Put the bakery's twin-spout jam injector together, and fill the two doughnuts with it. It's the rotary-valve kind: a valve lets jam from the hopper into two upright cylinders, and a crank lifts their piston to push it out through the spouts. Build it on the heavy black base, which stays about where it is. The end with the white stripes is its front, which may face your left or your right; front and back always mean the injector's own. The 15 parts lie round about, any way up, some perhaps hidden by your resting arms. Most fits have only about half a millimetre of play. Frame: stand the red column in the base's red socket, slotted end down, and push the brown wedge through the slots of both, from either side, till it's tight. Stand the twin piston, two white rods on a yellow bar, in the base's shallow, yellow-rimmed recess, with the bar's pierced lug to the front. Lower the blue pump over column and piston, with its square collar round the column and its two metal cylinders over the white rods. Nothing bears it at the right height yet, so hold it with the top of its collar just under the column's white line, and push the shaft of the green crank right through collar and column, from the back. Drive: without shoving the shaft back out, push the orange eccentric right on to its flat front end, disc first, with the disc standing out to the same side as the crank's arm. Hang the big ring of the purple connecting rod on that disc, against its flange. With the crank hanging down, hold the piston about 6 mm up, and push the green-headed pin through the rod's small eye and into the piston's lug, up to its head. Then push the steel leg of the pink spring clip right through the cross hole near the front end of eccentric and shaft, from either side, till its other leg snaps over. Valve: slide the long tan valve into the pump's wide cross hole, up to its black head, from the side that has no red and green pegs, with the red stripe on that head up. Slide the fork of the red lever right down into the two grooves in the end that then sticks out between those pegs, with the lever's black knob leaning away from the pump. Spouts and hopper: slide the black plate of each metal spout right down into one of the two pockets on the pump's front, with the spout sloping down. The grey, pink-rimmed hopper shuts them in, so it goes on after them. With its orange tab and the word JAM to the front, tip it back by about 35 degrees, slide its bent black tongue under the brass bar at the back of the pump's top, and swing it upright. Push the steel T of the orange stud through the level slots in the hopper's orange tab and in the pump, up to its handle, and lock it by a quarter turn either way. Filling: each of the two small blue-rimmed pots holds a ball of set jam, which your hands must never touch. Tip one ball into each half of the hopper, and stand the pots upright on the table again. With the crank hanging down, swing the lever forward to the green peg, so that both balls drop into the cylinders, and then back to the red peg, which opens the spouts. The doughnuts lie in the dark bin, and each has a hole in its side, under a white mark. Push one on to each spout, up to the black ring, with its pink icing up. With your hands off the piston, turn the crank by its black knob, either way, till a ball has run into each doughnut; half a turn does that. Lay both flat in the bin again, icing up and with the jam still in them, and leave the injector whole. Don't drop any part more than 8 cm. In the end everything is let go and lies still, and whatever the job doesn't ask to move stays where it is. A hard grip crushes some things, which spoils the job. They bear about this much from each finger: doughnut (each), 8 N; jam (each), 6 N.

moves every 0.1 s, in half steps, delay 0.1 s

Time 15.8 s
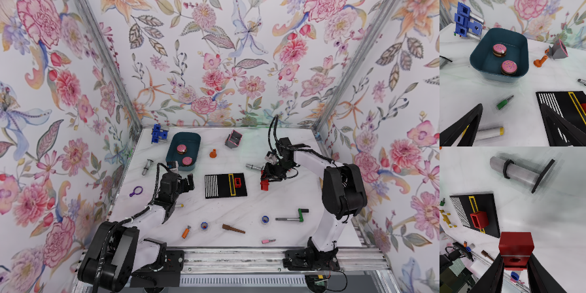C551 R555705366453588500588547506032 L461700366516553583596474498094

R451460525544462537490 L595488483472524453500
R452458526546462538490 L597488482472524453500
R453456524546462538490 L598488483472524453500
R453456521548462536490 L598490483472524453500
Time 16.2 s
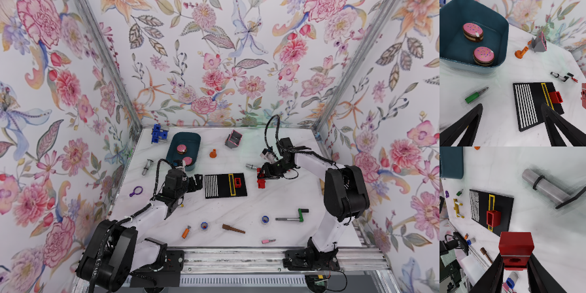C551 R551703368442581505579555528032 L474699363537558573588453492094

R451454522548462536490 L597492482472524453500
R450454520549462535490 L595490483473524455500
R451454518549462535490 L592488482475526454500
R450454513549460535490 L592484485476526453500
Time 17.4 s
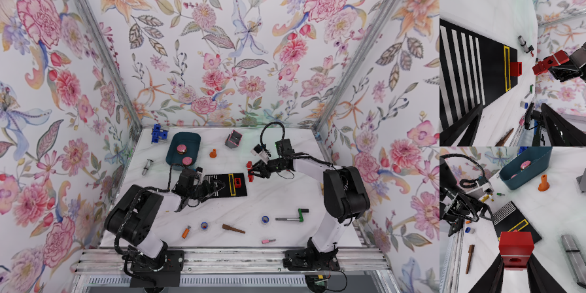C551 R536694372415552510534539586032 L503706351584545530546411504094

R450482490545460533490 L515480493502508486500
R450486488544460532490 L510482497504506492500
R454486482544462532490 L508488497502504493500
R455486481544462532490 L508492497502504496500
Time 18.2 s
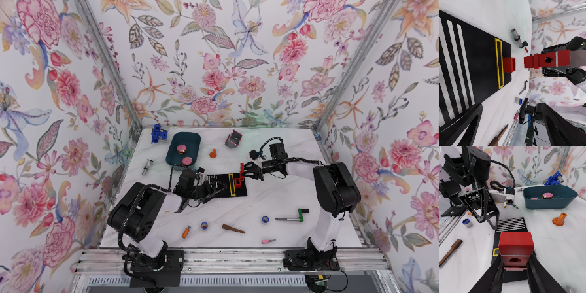C551 R526694369406533499502507600032 L505704350587540528541409501094

R485508487515484516490
R487510487511486514490
R487510487508488514490
R487514487505488514490
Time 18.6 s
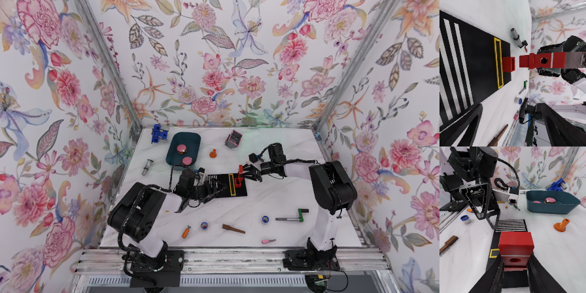C551 R526696369405531499499501600032 L505704350587540528541409501094

R489512486504488512490
R489504486504488512490
R489498486503490510490
R489496486503490510490
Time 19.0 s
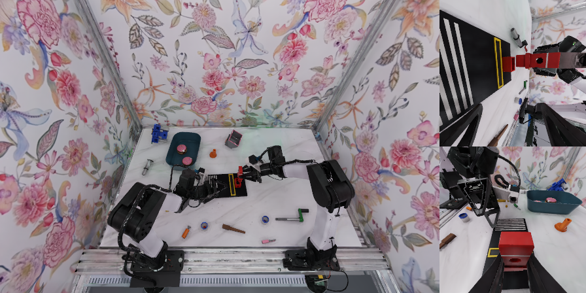C551 R526697369405530498498500600032 L505704350587540528541409501094

R489498486500490510490
R491498484500490510490
R492500486499492508490
R496500491499494506490
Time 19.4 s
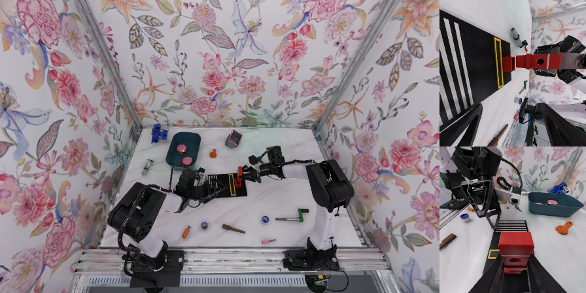C551 R525697368404527495495499600032 L505704350587540528541409501094

R498498497
hold
hold
hold
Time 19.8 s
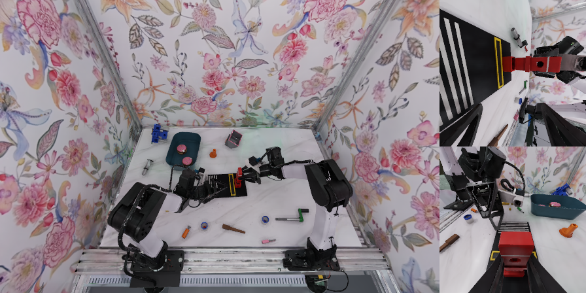C551 R524697367403525494493499600032 L505704350587540528541409501094

hold
hold
hold
hold
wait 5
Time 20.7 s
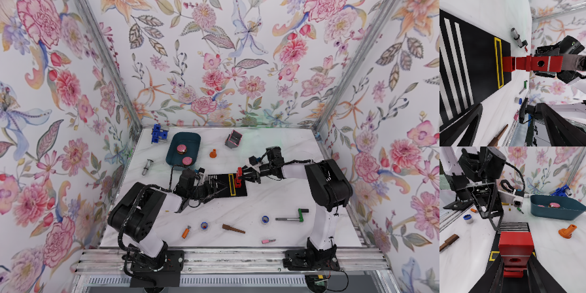C551 R524697368403525494493499600032 L505704350587540528541409501094

hold
R500506500
R499508498
R499512498
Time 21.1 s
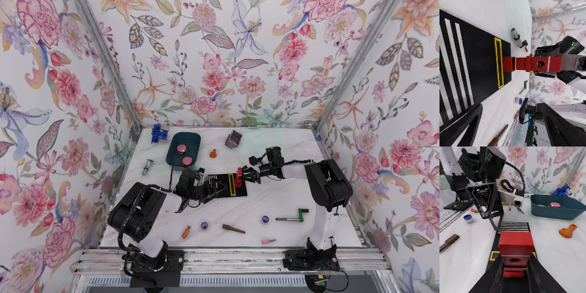C551 R524697367404525494493499600032 L505704350587540528541409501094

R497514500
R499512498
R499510498
R499506498
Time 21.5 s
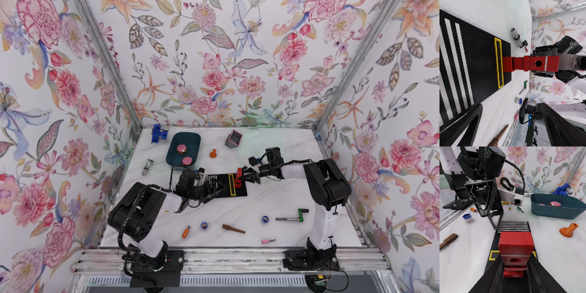C551 R524698368404525494493499600032 L505704350587540528541409501094

R500506497
R500506497
R500506497
R499506496
R499506496
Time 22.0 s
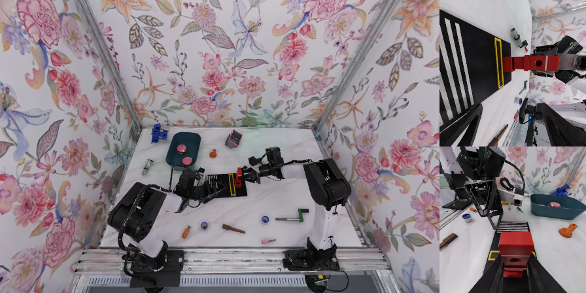C551 R524698368403525494493498600032 L505704350587540528541409501094

R500506497
hold
hold
hold
R500506500499502498508
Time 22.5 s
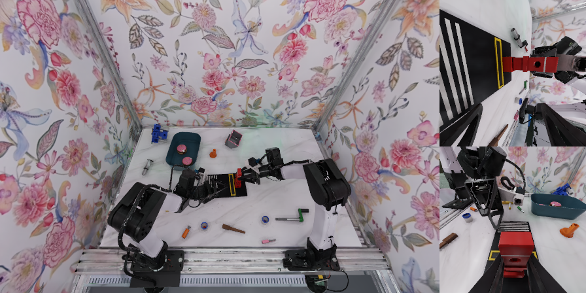C551 R524699367404526494493498600032 L505704350587540528541409501094

R500512500
R500516500
R500516500
R500510500
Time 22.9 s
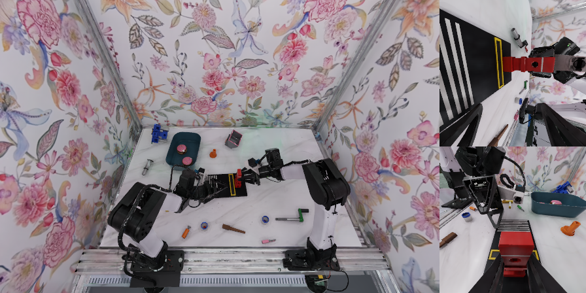C551 R524701367404526494494499600032 L505704350587540528541409501094

R501504502
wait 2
R502506503498500501500
R505510504
R505510504
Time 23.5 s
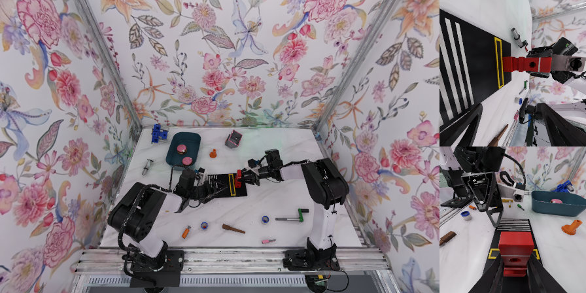C551 R524702367404526494494500600032 L505704350587540528541409501094

R504504502
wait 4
R502504499
R502510499
R500514500
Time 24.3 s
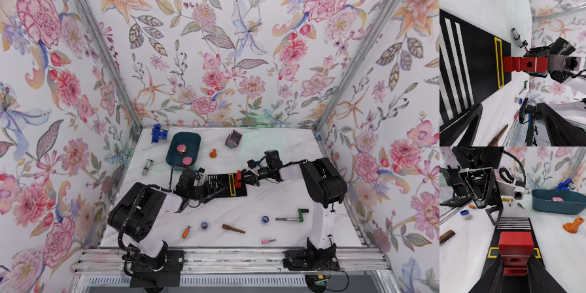C551 R524704367404526494494500600032 L505704350587540528541409501094

R502514499
R502514499
R502510499
R502506499
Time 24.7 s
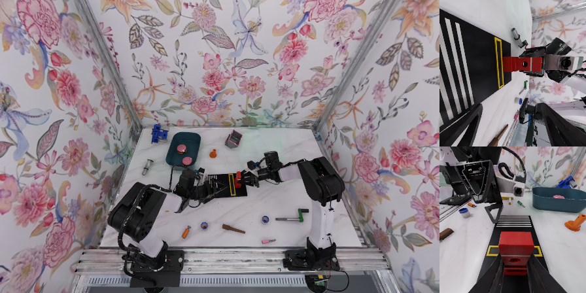C551 R524706367404526493493500600032 L505704350587540528541409501094

R502506499
R502506499
R502506499
R502506499
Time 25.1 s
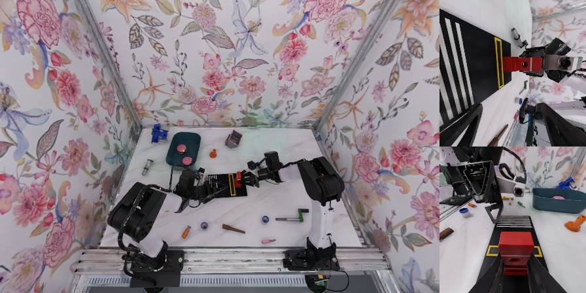C551 R524706367403525493493500600032 L505704350587540528541409501094

R502506499
R502506499
R502506499
R500506500
R500506500
R500506500
R500506500
R500506500
R500502500500500500526
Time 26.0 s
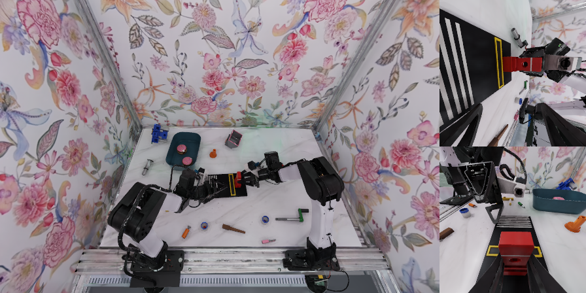C551 R524706367403525493493500600032 L505704350587540528541409501094

R501500502500500500526
R508494501500500500515
R514480505
R525472506
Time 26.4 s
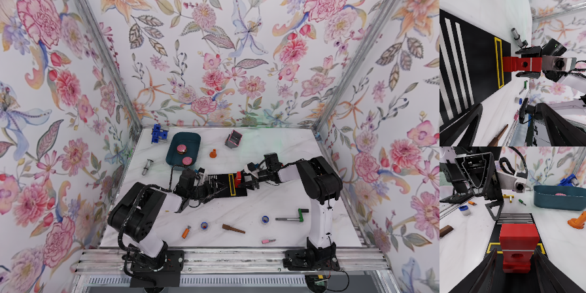C551 R525709366404526493493501600057 L505704350587540528541409501094

R530468507
R526462508504498505500
R520456507506496508500
R515450506507496510500
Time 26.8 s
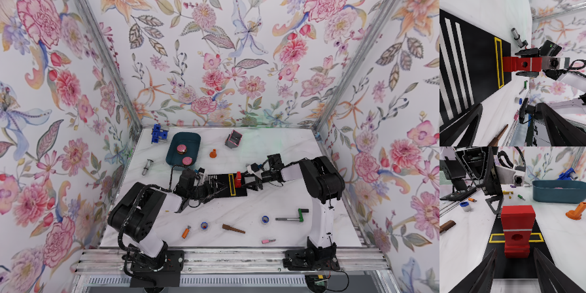C551 R530711367404529494495503600057 L505704350587540528541409501094

R514448505507494510500
R512446506507494510500
R513442507507494510500
R514442505506496511500
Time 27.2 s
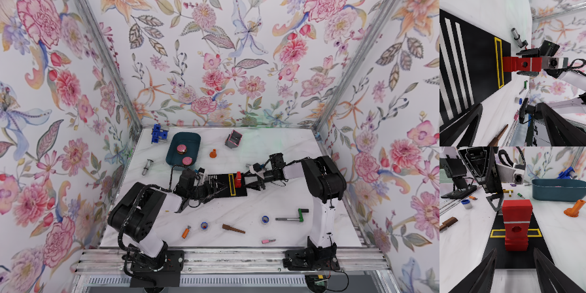C551 R533711367405529494494502600057 L505704350587540528541409501094

R508444504506496511500
R502446503506496511500
R498444504507496512500
R496442508507496512500
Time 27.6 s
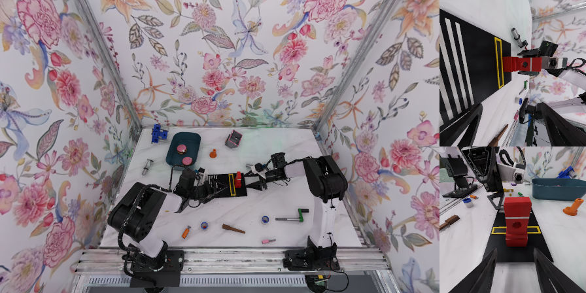C551 R534711367405530494494503600057 L505704350587540528541409501094

R496442508507496512500
R496442508507496512500
R496448508507498510500
R498462504506498508500
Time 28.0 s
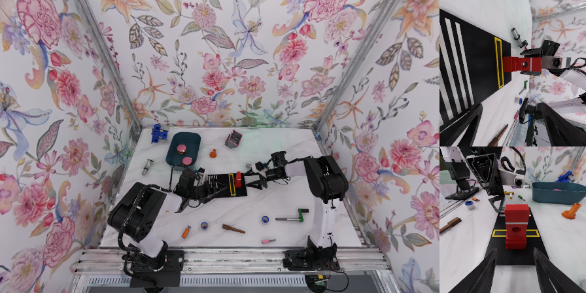C551 R534706368404526493493500600057 L505704350587540528541409501094

R498482501
hold
R500506500
R501506502
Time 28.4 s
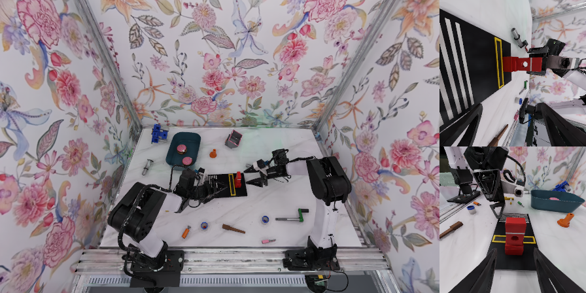C551 R534703368403524493492498600057 L505704350587540528541409501094

R501506502
R501506502
R500506500
R500506500
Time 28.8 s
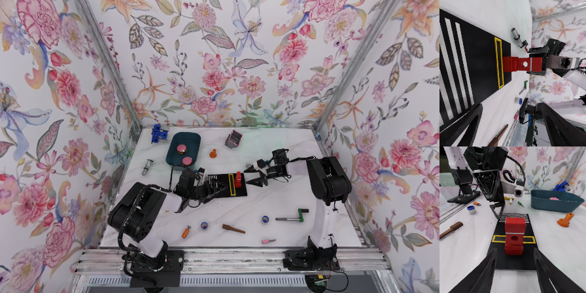C551 R534703368403524493492498600057 L505704350587540528541409501094

R500506500
R500506500
R500506500
R520484503497510492500 L506504485506508508460
R540462507496520488500 L513510467511516514460
R548452506496524485500 L515510463513518517460
R557440502497530482500 L514506459519520518477
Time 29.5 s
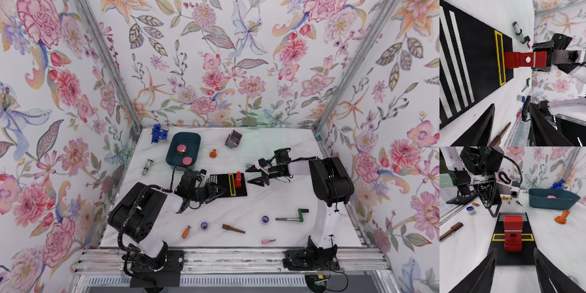C551 R538699369404527499499500600057 L506706346587544523546411497046

R559444498494532479500 L511504459523522520486
R551464491490530480500 L509504466520520520500
R557468489489534478500 L508508464521522521500
R562470483489538478500 L509510463521524524500
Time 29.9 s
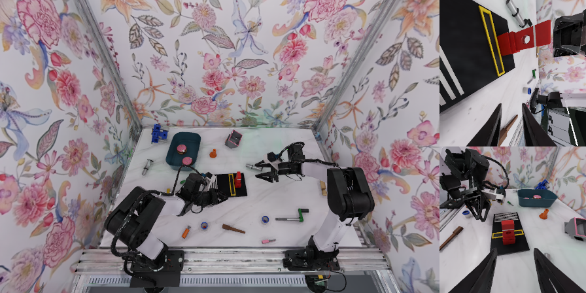C551 R546689370406533512513499599057 L509708340585550517553417484033

R553480484488532481500 L509504473519520518500
R559474482489536483500 L511500474522524519500
R564476479488540481500 L513496480526526521500
R550488477488532484500 L513490487522522516500
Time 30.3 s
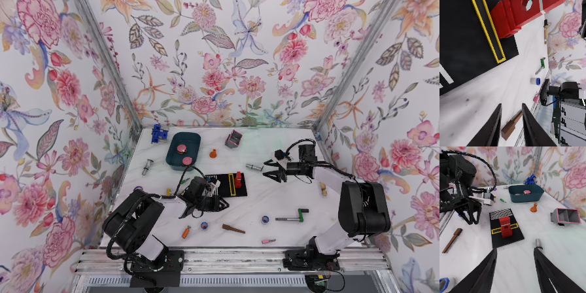C551 R555684367413541527530502595057 L510711333580559510559425471033

R555484476491536484500 L515490486523524517500
R559488472488540484500 L512492483523528520500
R572492460487548483500 L517492479524534525500
R578486458489554483500 L519492478525536526500
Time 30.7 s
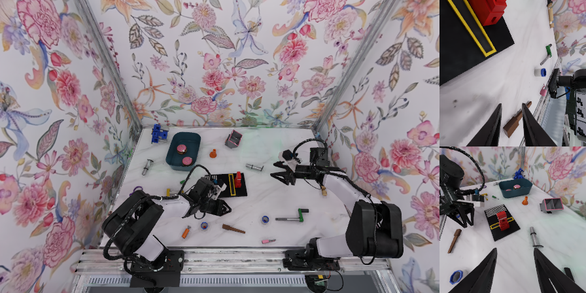C551 R564679363422547541547502588057 L512712329575566503560434455033

R573492454488554484500 L517494479525538526500
R572502453486554485500 L511498479523538530500
R567510456486552488500 L510500480521538531500
R566516457487550490500 L509504483520538533500
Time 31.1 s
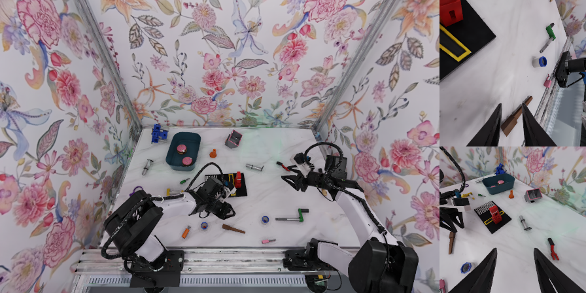C551 R575674356437552558568499574057 L516710326567575498556448436033

R544518472490536493500 L509506483518538534500
R527518487491522494500 L508504484517538535500
R515518496492512496500 L506502485517540535500
R510518500495508496500 L503500485515540533500
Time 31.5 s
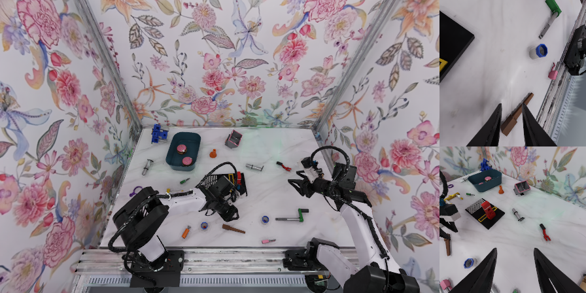C551 R579675352446555563576501565057 L520710323554584493548462421033

R508514501498506497500 L501500484515540533500
R508512501498506497500 L498502484515540536500
R507508502 L498500484515540536500
R505502504 L495500484515540536500
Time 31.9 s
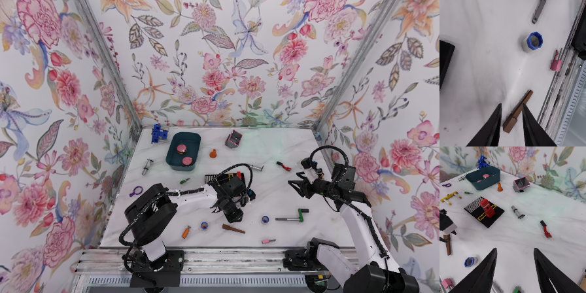C551 R580676352448557563578502563057 L523710321539591490534476409033

R502500503 L489500483514540535500
L485498481514540535500
L481498482514542535500
R500496503 L480496480515542533500
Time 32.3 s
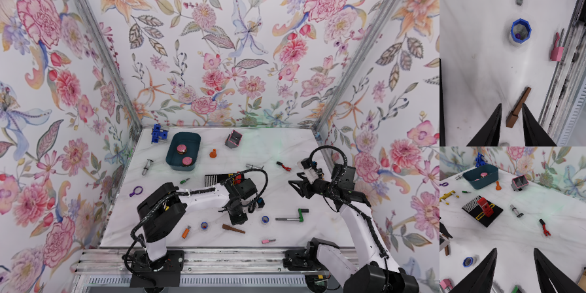C551 R580677352449557564578501562057 L524710318524597491517487402033

R498496501 L475496481515542533500
L473494481515542533500
L471492485513540530500
L470492487512536529500
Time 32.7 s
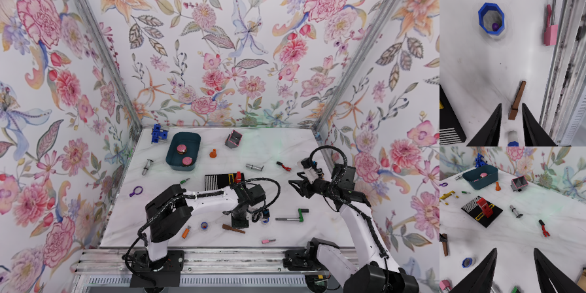C551 R580677352449557564579501562057 L523709315509599495496495400033

L472492489509532526500
L472492489508528524500
L473492488509526521500
L474490489507524520500
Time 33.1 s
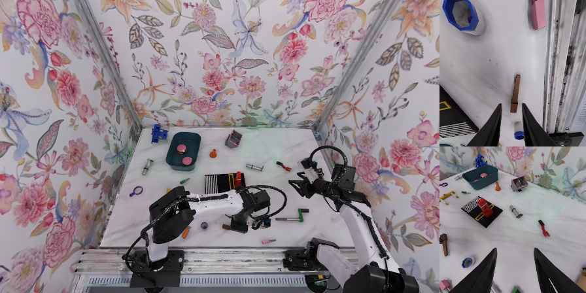C551 R580677352449557564579501562057 L521709313500600499480499402033

L480490493504516515500
L484490499503508510500
L488492501502502509500
L491492502500500507500
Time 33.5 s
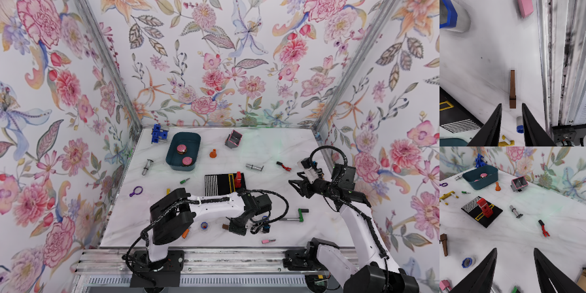C551 R580677352449557564579501562057 L519708312496600502473500404033

L493492500
L493494500
L493496500
L493498500
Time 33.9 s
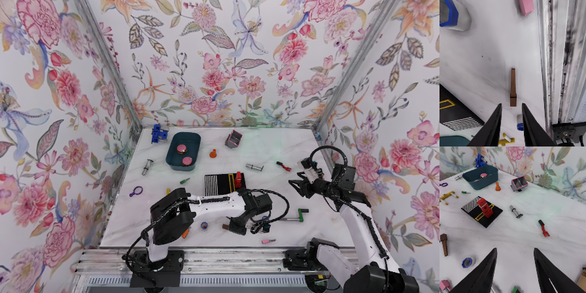C551 R580677352449557564579501562057 L519707312494600502473500404033

L496500501
hold
hold
hold
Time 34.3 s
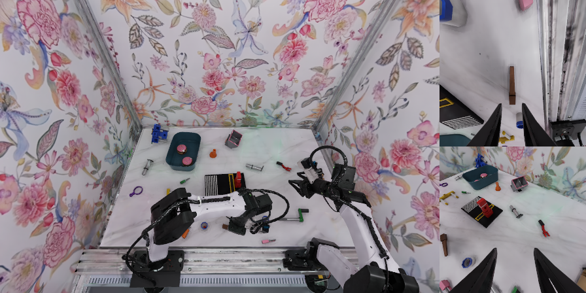C551 R580677352449557564579501562057 L518707312493600501473499404033

hold
L501516502
L502532503499498498500
L504548502
L501556502
L500550500
L503540500
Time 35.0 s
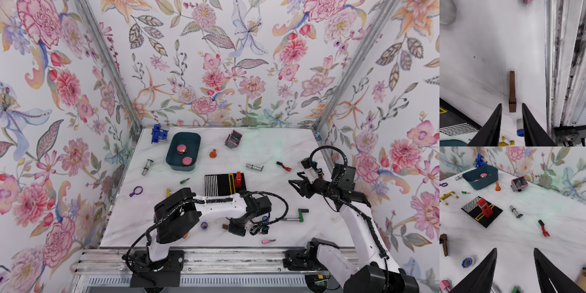C551 R580677352449557564579501562057 L518714312492600501473499404033

L503534500
L502532499
L499532498
L499524498
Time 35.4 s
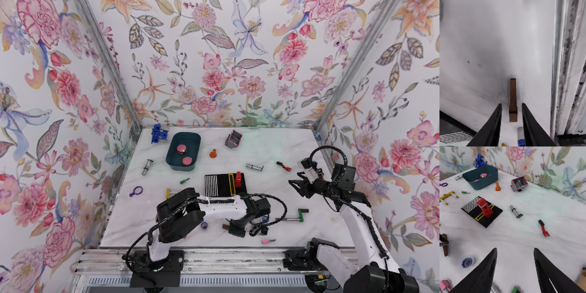C551 R580677352449557564579501562057 L519717313493600501473499404033

L497524500
L496524498
L493528498
L493524498
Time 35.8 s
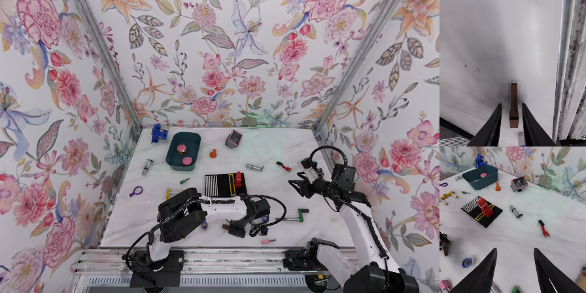C551 R580677352449557564579501562057 L519719313493600502473500404033

L495518496
L496512498
L496510498
L493510498
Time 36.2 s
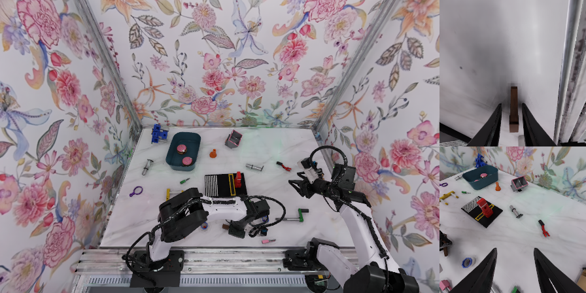C551 R580677352449557564579501562057 L519720313493600502473500404033

L493510498
L493508498
L493508498
L493508498
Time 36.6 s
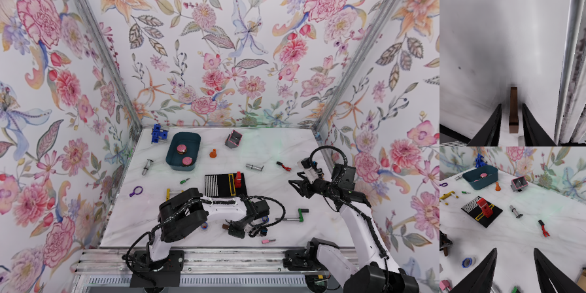C551 R580677352449557564579501562057 L519721313494600502473500404033

L493508498
L493508498
L493508498
L493508498
L494506495496498501468
L495506494496500501468
L495492494497500502487
L495480494497500502490
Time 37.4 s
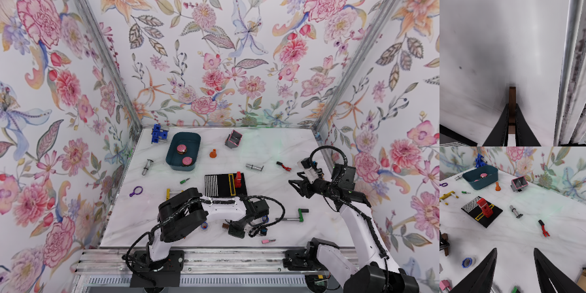C551 R580677352449557564579501562057 L519721313494600501474500404010

L496458495498500501490
L498438494498500501490
L503440498
L509446498
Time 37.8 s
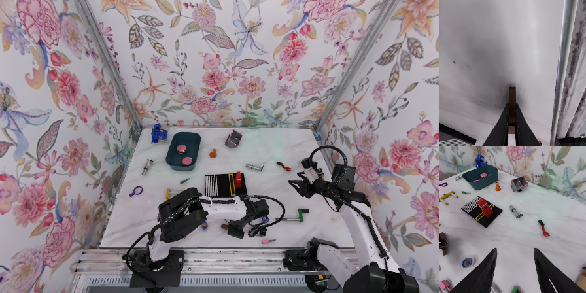C551 R580677352449557564579501562057 L518718312491600500474498404011

L506458498
L506464498
L510466500501500494490
L510466500500500493490
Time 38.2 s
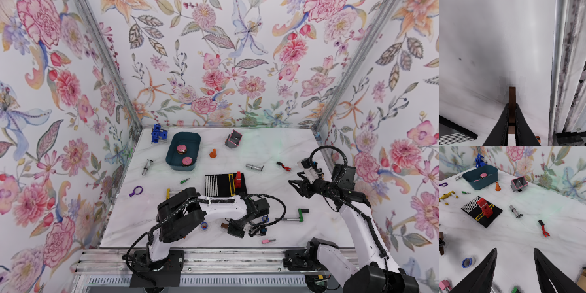C551 R580677352449557564579501562057 L517717312490600500474497404011

L510468500500500493490
L507478500
L503492500
hold
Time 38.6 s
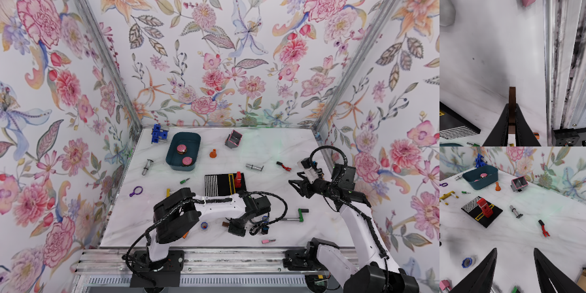C551 R580677352449557564579501562057 L519712312494600500474498404011

L500504500
L500504500
L500504500
L501504502
L501504502
L501504502
L501504502
L500504500
L500504500
L516498511495486494490
R498502501 L530490523489474486490
L544484534485462481490
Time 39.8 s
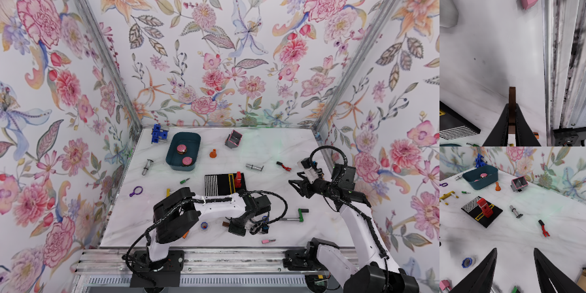C551 R580677352449557564579501562057 L520712313497600498477497403011

L548484536483456478490
L548484534480454477490
L549484531479454476490
L551480537478454474490
